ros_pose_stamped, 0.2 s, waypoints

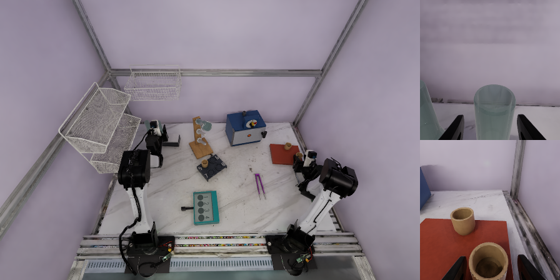R 426 -475 50, 99 -2 -15, -2 -100 1, 54. L 580 337 141, 100 5 0, 5 -100 0, 52. Camera -120 54 882, 63 -1 -78, -1 -100 1
right_pose: {position: {x: 0.4263, y: -0.4751, z: 0.0503}, orientation: {x: 0.760, y: -0.005, z: 0.650, w: 0.009}}
right_gripper: {position: 0.0536}
left_pose: {position: {x: 0.5796, y: 0.3373, z: 0.1413}, orientation: {x: -0.707, y: -0.019, z: -0.707, w: 0.018}}
left_gripper: {position: 0.0520}

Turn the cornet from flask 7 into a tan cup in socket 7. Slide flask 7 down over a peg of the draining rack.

right_pose: {position: {x: 0.4263, y: -0.4752, z: 0.0503}, orientation: {x: 0.760, y: -0.006, z: 0.650, w: 0.008}}
right_gripper: {position: 0.0511}
left_pose: {position: {x: 0.5796, y: 0.3372, z: 0.1413}, orientation: {x: -0.707, y: -0.019, z: -0.707, w: 0.018}}
left_gripper: {position: 0.0485}
